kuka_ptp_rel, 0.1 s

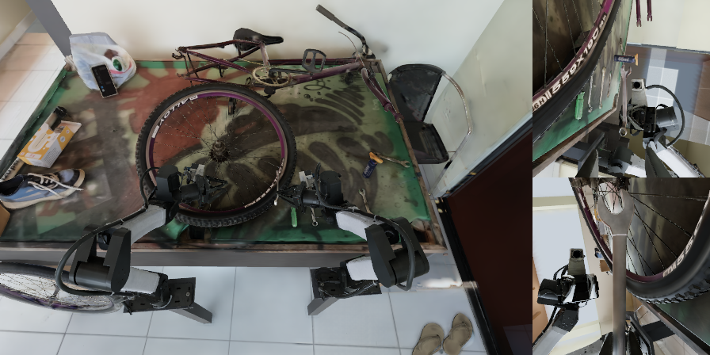R joints 14 77 25 25 -50 73, 282 -106 157, 37 88 -29, -18 -24 -96, 9. L joints -14 84 36 21 56 -72, 309 90 184, 30 -92 -25, 14 -21 97, 33. Camera -171 -30 978, 54 -3 -84, -7 -100 -1

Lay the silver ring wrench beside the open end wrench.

R: PTP_REL {A1 -1.48, A2 -1.54, A3 1.70, A4 -8.17, A5 1.63, A6 -6.33}
R: GRIP(0.0)
L: PTP_REL {A1 1.74, A2 -1.82, A3 2.85, A4 -9.81, A5 -0.55, A6 6.01}
L: GRIP(33.7)
